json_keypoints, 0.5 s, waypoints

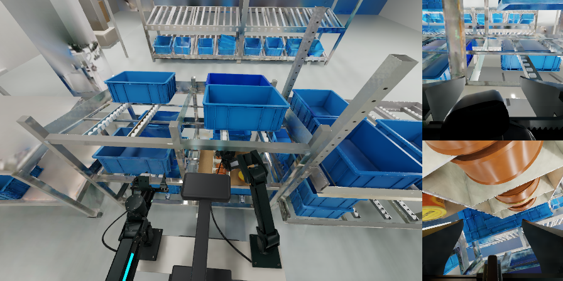R 527 -116 54, 76 -10 -64, 36 89 29, 83. L 245 255 259, 100 -3 -9, 3 100 -1, 84. Camera -113 -30 951, 65 3 -76, 5 -100 0
{"right": {"points": [435.0, -103.6, 130.6, 508.1, -161.8, 39.3, 545.1, -70.1, 68.9]}, "left": {"points": [125.3, 259.0, 269.8, 246.5, 306.9, 258.6, 243.1, 203.2, 259.5]}}

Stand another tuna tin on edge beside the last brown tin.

{"right": {"points": [402.5, -157.9, 139.4, 430.9, -193.1, 16.8, 508.6, -143.8, 64.3]}}
